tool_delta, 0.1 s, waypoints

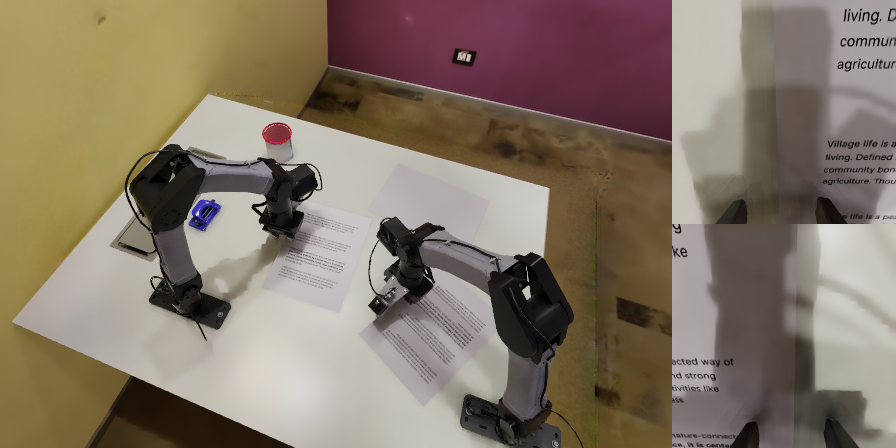R 174 901 379, 2 100 -2, -65 3 76, 40. L -134 894 546, -1 100 0, 95 0 -32, 41. Camera 916, 0 84 55, 100 -1 0

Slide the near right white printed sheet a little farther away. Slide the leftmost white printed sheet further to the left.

R498501527498500499500 L497499533501500500499
